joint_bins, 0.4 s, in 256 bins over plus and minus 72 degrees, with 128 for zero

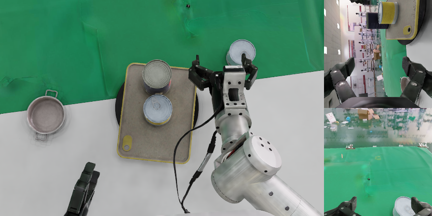R joints 23 17 -130 103 156 62 -35, 501 -160 189, 78 -9 -62, -11 -99 0, 106. L joints 12 -38 135 -63 -35 -66 8, 271 181 170, 90 -41 -16, -14 7 -99, 89. Camera 197 23 1196, 19 -2 -98, -13 -99 0

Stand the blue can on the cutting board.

126 125 133 112 119 116 139 226 128 128 128 128 128 128 128 192
